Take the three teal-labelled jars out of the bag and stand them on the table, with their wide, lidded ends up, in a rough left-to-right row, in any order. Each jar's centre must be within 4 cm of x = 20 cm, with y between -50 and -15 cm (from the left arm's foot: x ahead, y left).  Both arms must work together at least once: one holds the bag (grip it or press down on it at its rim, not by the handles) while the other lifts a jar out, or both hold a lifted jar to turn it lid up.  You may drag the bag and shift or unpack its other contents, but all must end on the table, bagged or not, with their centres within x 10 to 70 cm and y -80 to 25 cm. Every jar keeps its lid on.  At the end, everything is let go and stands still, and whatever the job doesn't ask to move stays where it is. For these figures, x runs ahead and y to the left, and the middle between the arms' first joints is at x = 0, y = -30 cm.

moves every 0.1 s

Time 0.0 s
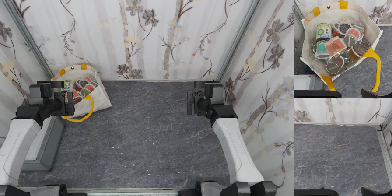C551 R562671368497566575600499504074 L409671365499567574600500502073

L501495508500504503500
L501490516500509506500
L499489524497516511500
L498497526491521515500
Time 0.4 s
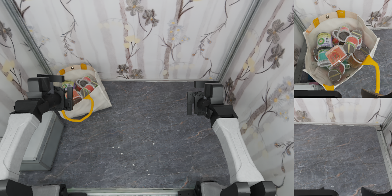C551 R562671368497566575600499504074 L409665370500566575600506495073

L496502530488527518500
L495503534488531520500
L495503537490533520500
L494504538492534519500
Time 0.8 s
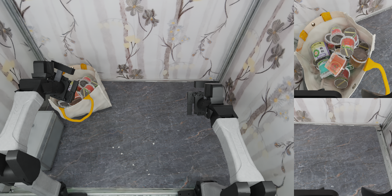C551 R562671368497566575600499504074 L408664381507575566592521466073

L493510540493535518500
L493515542494535518500
L496533538493531514500
L499548534491527511500
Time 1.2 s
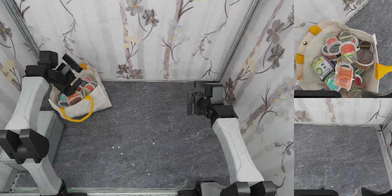C551 R562671368497566575600499504074 L406667394514580559573532439073

L498553522491519507500
L496550514493512504500
L496534506496507501500
L496527499494504500500
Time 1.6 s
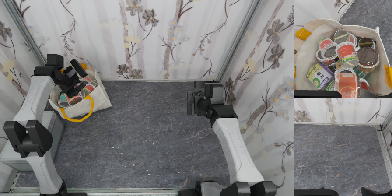C551 R562671368497566575600499504074 L406676400516582555563534431073

L497523497494503499500
L499521498494502499500
L499521497494502499500
L499521497494501499500
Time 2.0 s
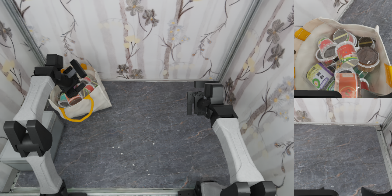C551 R562671368497566575600499504074 L406677400517582554563534430073

L499520497495501500500
L499516497496501500500
L500509499
hold
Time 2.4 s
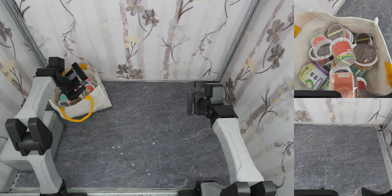C551 R562671368497566575600499504074 L406681399518585550562530427073

hold
hold
L497505501
L495511502
L493515501
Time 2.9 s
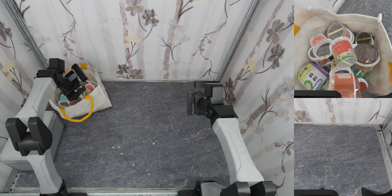C551 R562671368497566575600499504074 L405684400518585550562530428073

L493515501
L494514503
L496514502
L497514503
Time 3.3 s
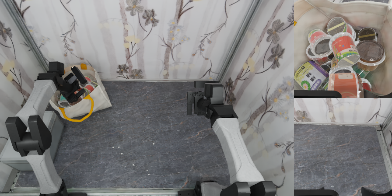C551 R562671368497566575600499504074 L402689401517584551562531428073

L498515503
L497516503
L497517503
L497517503
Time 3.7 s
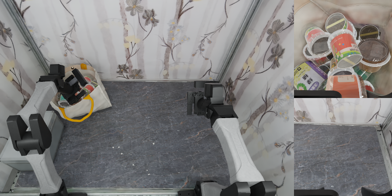C551 R562671368497566575600499504074 L401694402518584551562531428073

L497517503
L498512502
L499507500
L500503500
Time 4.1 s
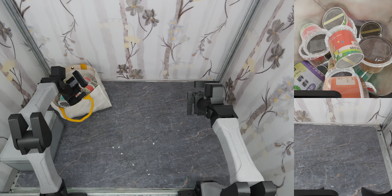C551 R562671368497566575600499504074 L401697402518584551562530428073

hold
hold
L500501500500499500460
L500501500500499500460
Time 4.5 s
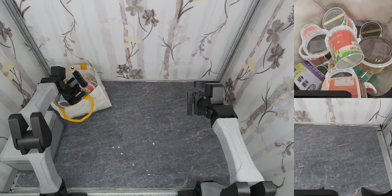C551 R562671368497566575600499504074 L401697403518584551562531428061

L500500500500499500460
L500500499500499500460
L500500499500499500460
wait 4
L501488498
L503477497
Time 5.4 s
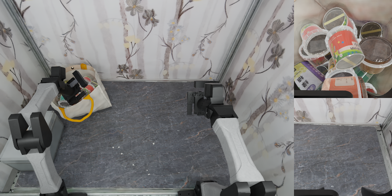C551 R562671368497566575600499504074 L401697402518584550562530428061

L510458498502501500490
L515442502505502499490
L522427508511503499490
L532418511516505498490
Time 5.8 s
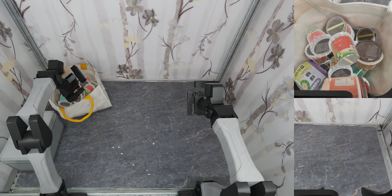C551 R562671368497566575600499504074 L404685401519585549562529427061

L542418506517506496490
L546418500518506494490
L553418497520505490490
L560417495521503487490
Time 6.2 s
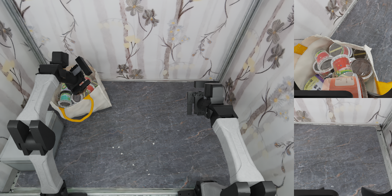C551 R562671368497566575600499504074 L417671402525578557560533428061

L568431500519500482490
L574446504515498478490
L573472508507495475490
L569492510499493474490
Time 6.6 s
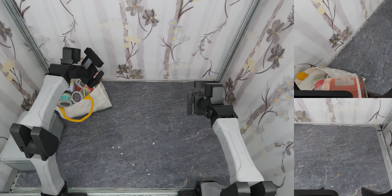C551 R562671368497566575600499504074 L439659406537562569568532434061

L564511514494491475490
L561528520490490475490
L558539523489490476490
L555540523490489477490
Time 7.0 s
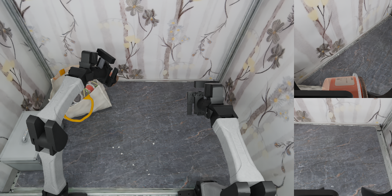C551 R562671368497566575600499504074 L458669415545557569579510440061

L550542520492489478490
L547546518492490479490
L543552513493492481490
L540557512494494482490
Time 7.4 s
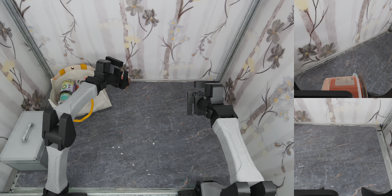C551 R562671368497566575600499504074 L473684422551548572584491447061

L537562506495496485490
L534564502495498487490
L529561497496500490490
L525556494498501492490
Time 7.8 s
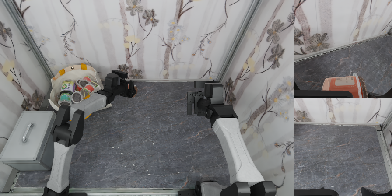C551 R562671368497566575600499504074 L482706424555542573584479449061

L518545494499501495490
L513535495498501497490
L510524497
L509516499
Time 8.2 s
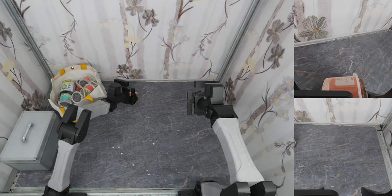C551 R562671368497566575600499504074 L483719423555542572583475450061

L509510500
L508509499
L508507499
L508507498
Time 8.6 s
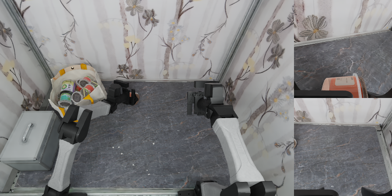C551 R562671368497566575600499504074 L484720423556540573583475450061

L507507497
L507507497
L507507497
L507507497
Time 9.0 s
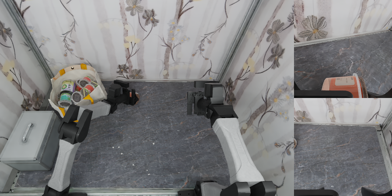C551 R562671368497566575600499504074 L484720423556540573583475450061

L506507498
L505506498
L503506498
L502506499
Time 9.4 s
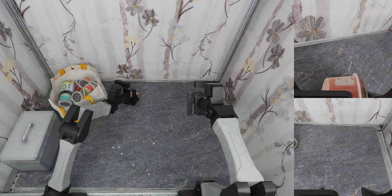C551 R562671368497566575600499504074 L485720423556539573583475449061

L502506499
L501506498
L500505498
L499506498
L499505498
L499505498
L499505498
L499505498
L499504498
L499505498
L499504498
L499504498
L499504498
L500504498
L500504499
L500503499
L500503499
L500503499
L500503499
L500503499
L500503499
L500503499
L500503499
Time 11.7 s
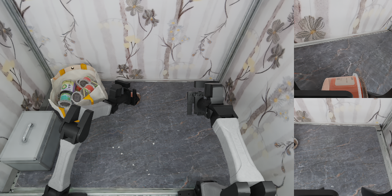C551 R562671368497566575600499504074 L486720424557539573582476449061

L500501499500500500515
L500499499500500500515
L500499498500500500514
L499490503
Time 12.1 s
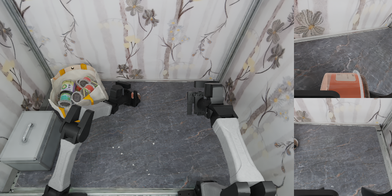C551 R562671368497566575600499504074 L486723422557541571582475449075

L494482500
L489474497
L485463494
L482452493
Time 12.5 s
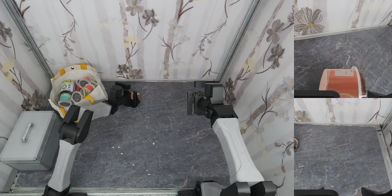C551 R562671368497566575600499504074 L485723419557544569582474449075

L484439496504498499500
L486426501507498499500
L486404506510497499500
L485382511514497499500
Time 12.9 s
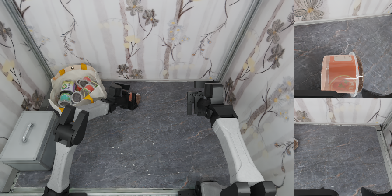C551 R562671368497566575600499504074 L482722411554558561583472452075

L480361520519497499500
L475344528523497500500
L462342529524498502500
L452349526524499503500
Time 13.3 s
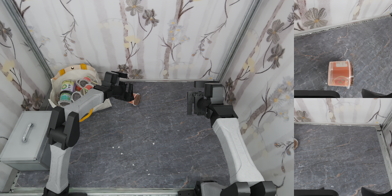C551 R562671368497566575600499504074 L475701411550564558585475454075

L442363520524500504500
L437375513524501505500
L433385507524501506500
L431388503525500506500
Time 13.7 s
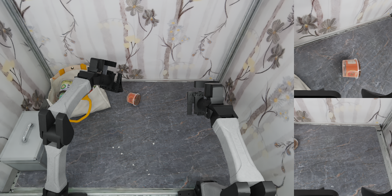C551 R562671368497566575600499504074 L461686411549568554584478451074

L418393502527496508500
L405395501528492510500
L398412501523488512500
L403437501517487513500
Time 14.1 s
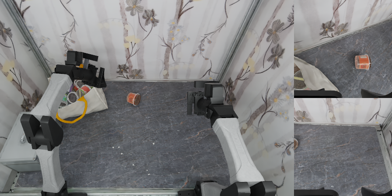C551 R562671368497566575600499504074 L440673409546566559586483452072

L423473509510489513500
L424500517504487515500
L424520523501484516500
L425540528498483517500
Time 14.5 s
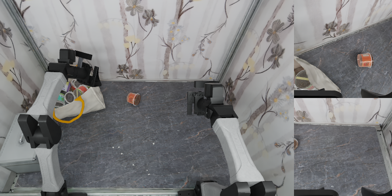C551 R562671368497566575600499504074 L435673410548566558585483449072

L429550525497483517500
L432557522497482517500
L433554515495482517500
L432550508492481517500
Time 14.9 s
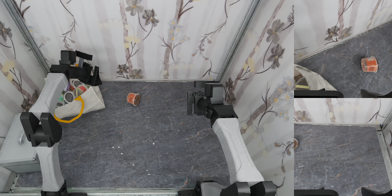C551 R562671368497566575600499504074 L435675415549562561584485447071

L432545506492481517500
L432546506492481517500
L432545506491481517500
L432545505491480517500
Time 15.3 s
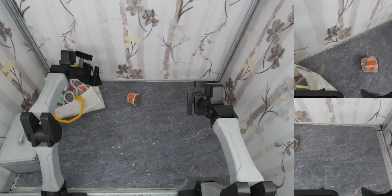C551 R562671368497566575600499504074 L435676415549562561584486447071

L432547505491480517500
L432547505491480517500
L432546505491480517500
L432545506491480517500
L432545506491480517500
L432547505491480517500
L432547505491480517500
L500500500500500500500
L500500500
L496504500
L490504502499497502500
L489504502499496502500
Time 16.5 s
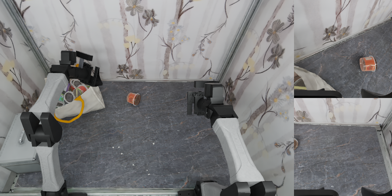C551 R562671368497566575600499504074 L436676415551562559582484445072

L488503503500496503500
L488502503500495503500
L490502503500496503500
L494492502501496502500
L497483502502496502500
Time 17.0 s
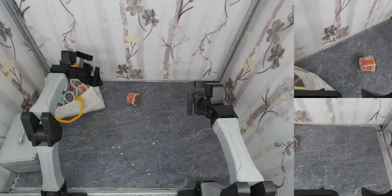C551 R562671368497566575600499504074 L436676415552562559582484445072

L501464499504496502500
L506446497507495502500
L501430491511491501500
L494415488517488501500
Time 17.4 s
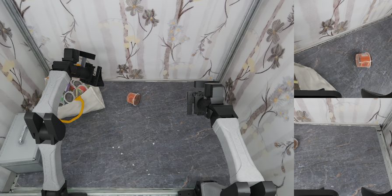C551 R562671368497566575600499504074 L438675411549569554584480450073

L473422477514482503500
L455425465512478505500
L444432457510474508500
L436442457509471509500
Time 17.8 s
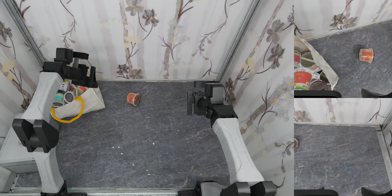C551 R562671368497566575600499504074 L430669400535574558593482467073

L432452459506469511500
L432458460503469512500
L434459463504470513500
L436459465505471514500
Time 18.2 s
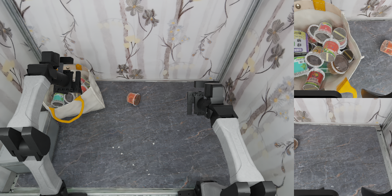C551 R562671368497566575600499504074 L411669387511584553599490496073

L446457470507476513500
L456456477510480511500
L471456486513487509500
L481456491514492507500
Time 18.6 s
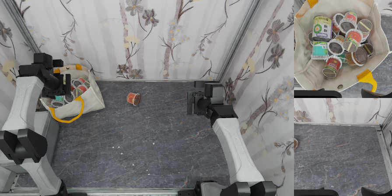C551 R562671368497566575600499504074 L401669381495588548599499512073

L488456493514496505500
L490456494515497504500
L491456496516497504500
L491456496516497504500
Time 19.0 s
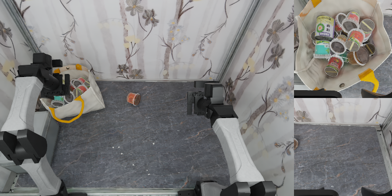C551 R562671368497566575600499504074 L400668380493587549599500514073

L492459496514498504500
L495468496510499503500
L497479499507500502500
L499487501505500501500
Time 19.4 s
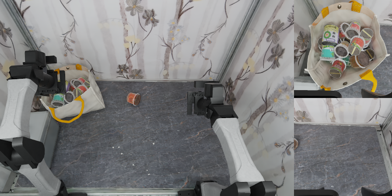C551 R562671368497566575600499504074 L398660379490582556599501516073

L500491501503500500500
L500494501
L500496501
hold
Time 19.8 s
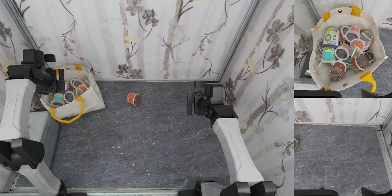C551 R562671368497566575600499504074 L398658379489581558599501516073

hold
hold
L509502509501499500500
L518503518502498500500
L531506533504495501475
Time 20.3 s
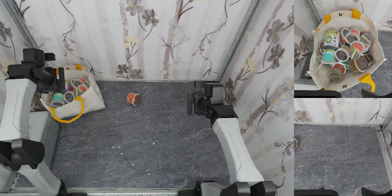C551 R562671368497566575600499504074 L400656382488578561598501518067

L544513547505493501475
L549523554504491501487
L548528554504489501508
L544527552506489501500
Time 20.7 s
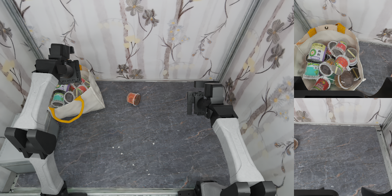C551 R562671368497566575600499504074 L416658398484572568598501522048

L543525549508489501500
L529529537506491501500
L518536526503493501500
L506542514498495502500
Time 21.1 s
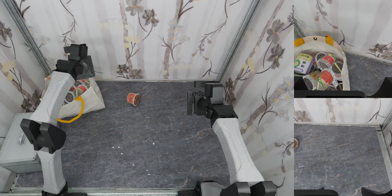C551 R562671368497566575600499504074 L425661411480563575596497528047

L502548506494496502500
L500547504494498502500
L501544504495499501500
L501542502495500501500
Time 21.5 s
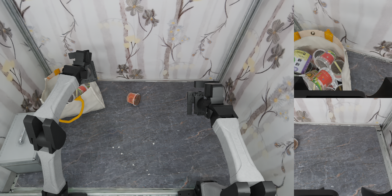C551 R562671368497566575600499504074 L425672413478564574595498530047

L502537501495500501500
L502528499496500501500
L502521498496500501500
L502519497496500501460
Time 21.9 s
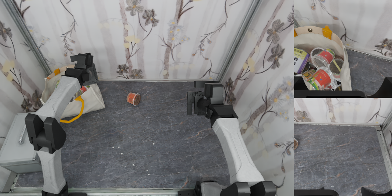C551 R562671368497566575600499504074 L425676414478564573595499530040

L502517497496500501460
L502517497496500501468
L502517497496500501490
L503517497496501500500
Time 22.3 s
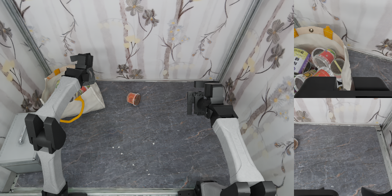C551 R562671368497566575600499504074 L425676414477564573595499531001

L503517497496501500500
L502516498496501500500
L502516498496500500500
L501515498496500500500
